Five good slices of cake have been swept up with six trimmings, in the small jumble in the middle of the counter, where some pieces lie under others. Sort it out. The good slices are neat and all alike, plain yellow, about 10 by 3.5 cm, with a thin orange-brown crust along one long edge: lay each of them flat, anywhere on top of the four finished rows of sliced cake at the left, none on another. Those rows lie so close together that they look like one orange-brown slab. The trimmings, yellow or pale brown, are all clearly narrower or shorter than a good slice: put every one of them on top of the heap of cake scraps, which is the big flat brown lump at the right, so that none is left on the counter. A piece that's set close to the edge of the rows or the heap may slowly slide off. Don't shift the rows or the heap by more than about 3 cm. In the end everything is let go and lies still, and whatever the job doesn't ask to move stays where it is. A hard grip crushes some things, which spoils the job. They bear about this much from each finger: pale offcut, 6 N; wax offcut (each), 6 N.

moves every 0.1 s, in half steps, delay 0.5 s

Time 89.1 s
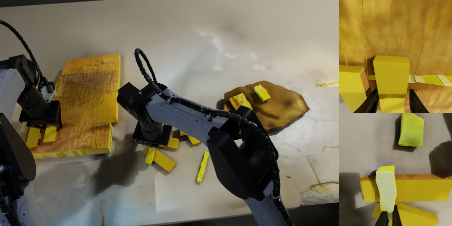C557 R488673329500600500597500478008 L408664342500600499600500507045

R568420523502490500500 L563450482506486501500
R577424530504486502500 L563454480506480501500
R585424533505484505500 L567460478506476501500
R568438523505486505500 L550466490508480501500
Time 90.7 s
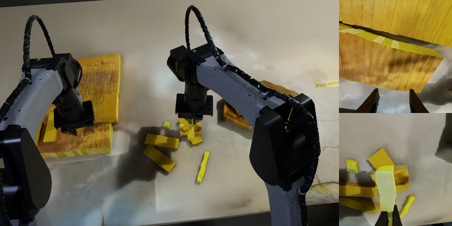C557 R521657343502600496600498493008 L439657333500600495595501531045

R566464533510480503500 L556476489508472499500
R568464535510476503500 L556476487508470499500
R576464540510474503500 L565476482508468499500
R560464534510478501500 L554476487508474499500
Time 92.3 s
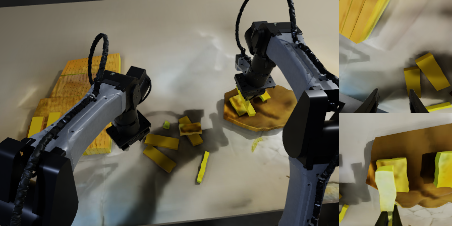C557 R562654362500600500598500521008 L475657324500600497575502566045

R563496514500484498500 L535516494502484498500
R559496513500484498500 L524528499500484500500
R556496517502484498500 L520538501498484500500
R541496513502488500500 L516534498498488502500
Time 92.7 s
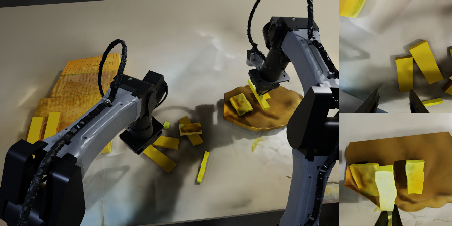C557 R574655368500600502596499528008 L485657321500600499569501572045

R532506504500490500500 L512532500498492502500
R520510499498492502500 L508528501
R514514502498492502500 L504528501
R512518503498494502500 L502526498
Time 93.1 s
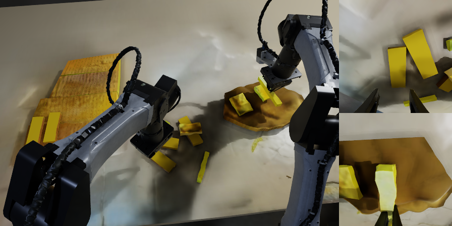C557 R584656372501600503594498533008 L490660321501600500565499576045

R512514503 L502522498
R511508505 L502518500
R509504505 L502518498
R508508503 L500520498
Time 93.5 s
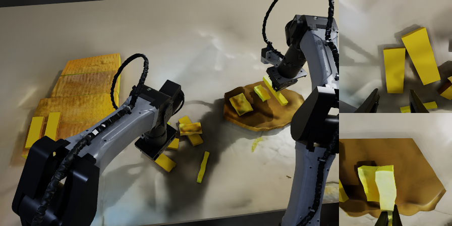C557 R588658372501600501593499536008 L491664321501600500563499578045

R507504505 L500520498
R507494507 L501516496
R507488507 L501510496
R507486505 L499508496
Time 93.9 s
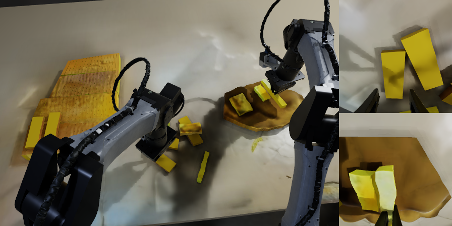C557 R588662372501600499593500537008 L491666321501600500563499578045

R507486505 L499506496
R507486505 L499506494
R507486505 L499506494
R507486505 L499506494
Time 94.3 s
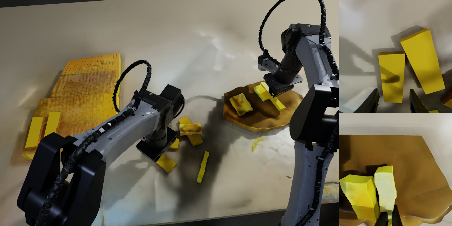C557 R588665372500600498593500537008 L492668321501600500563499578045

R507486505 L499506494
R507486505 L499506494
R507486505 L499506494
R505488505 L499506494
R505486505 L499504494
R505488505 L499502496
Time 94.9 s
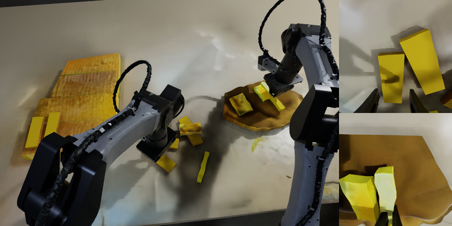C557 R588665372500600498593500537008 L492668322501600501563499578045

R505488505
R505486505
R505486505
R505486505
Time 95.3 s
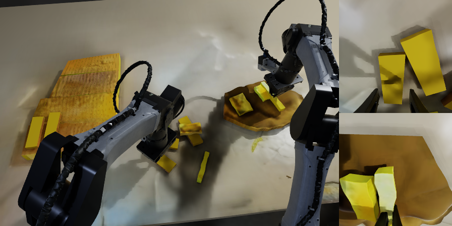C557 R588665372500600498592501538008 L492669321501600500562499579045

R505486505
R505486505
R505488505
R505488505
R502490502
R498490500
R494490497
R494490497
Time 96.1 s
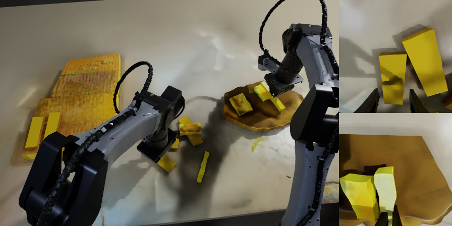C557 R589665372500600499593501538008 L492669321501600499562500579045

R494490497498498500519 L500506500
R494490497498498500519 L502514498
R494490497498498500511 L502514498
R494492497 L502516500
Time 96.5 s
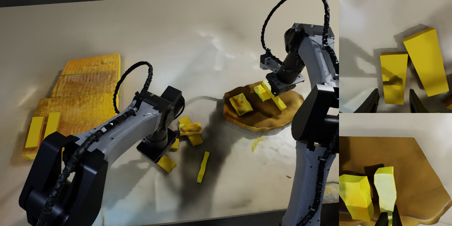C557 R590665373500600501593500537008 L492669321501600499562500579045

R495494495 L503516504
R495496493 L505514507
R493500491 L505516507
R493502491 L505516507
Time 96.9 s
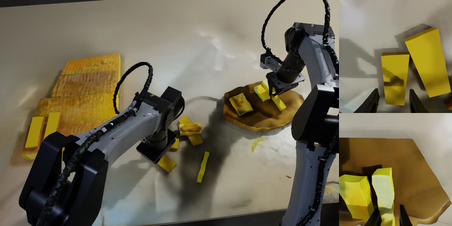C557 R590664374500600502593499537026 L491670320500600498562502579045

R493500489 L505514507
R493500491 L505512507
R493502489 L505508507
R493500491 L505504505
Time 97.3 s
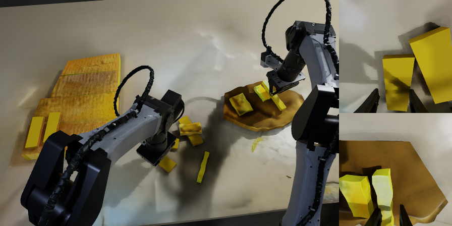C557 R590663374500600503593499537026 L491672320500600498562502578045

R493502491 L505502505
R493502491 L503502504
R493502491 L503502504
R493502491 L503502504
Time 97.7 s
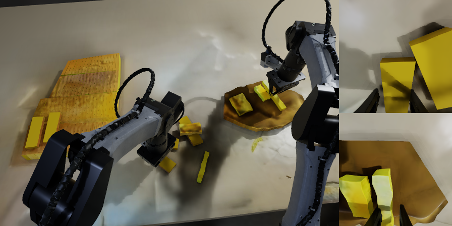C557 R590663374500600503593499537026 L491674320500600498562502578045

R493502491 L503500504
R493502491 L503500506
R493500491 L503500504
R493502491 L503500504
R495504493 L503500504
R495508493 L501500504
R495508493 L501500504
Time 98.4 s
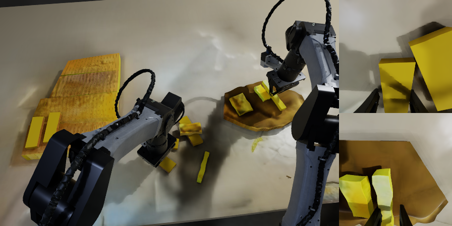C557 R590663374500600503593499537026 L491674320500600498562502578045

R495508495 L501500504
R495508495 L501500504
R495508495 L501500504
R495508495
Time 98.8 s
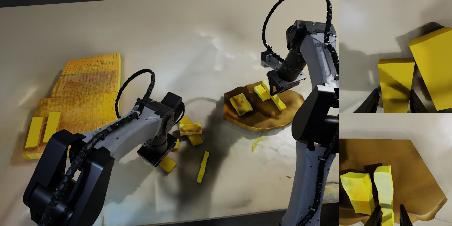C557 R590662374500600502593499537026 L491674320500600498562501579045

R497508496
R497506496
R499506496
R496506498
R498506498
R496506498
R498506498
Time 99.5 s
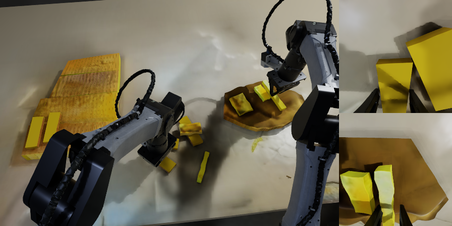C557 R590662373500600501593499537026 L492674320500600499562500579045

R498508498
R498494498 L500498500500498500482
R496480499500500500500 L500498500500498500482
R487468490 L500498500500498500490
R478468479
R457472456494506501500 L500486500
R439468442496512501500 L500474500
R442464452502512500500 L500472500
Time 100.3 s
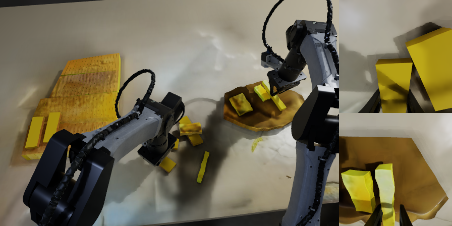C557 R590661373500600502593499537026 L492674320501600499562500579033

R442464466510516499500 L502454502
R443476469512522500500 L503436506
R443488460508524499500 L503426508504500497500
R435488457508526499500 L487416510506506497500
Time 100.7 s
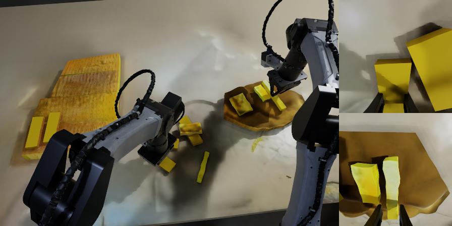C557 R586660367500600496593501536026 L491674320500600499561501579029

R433486459510528499500 L468408512506512497500
R435486459510530501500 L460404513506518497500
R439486460510532501500 L439414522506524497500
R439488460510532501500 L425428523504530499500
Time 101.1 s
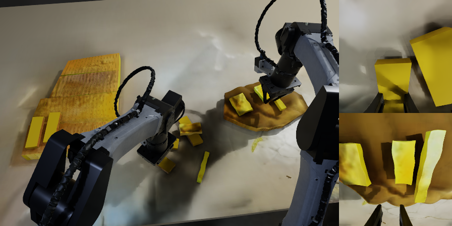C557 R578656360501600496595501531026 L491672320499600497561503579029

R439492456508532501500 L415440521504534499500
R453492470506526503500 L437450518504530499500
R453492470506526503500 L439454520506534497500
R450494465506528503500 L434456524508538497500
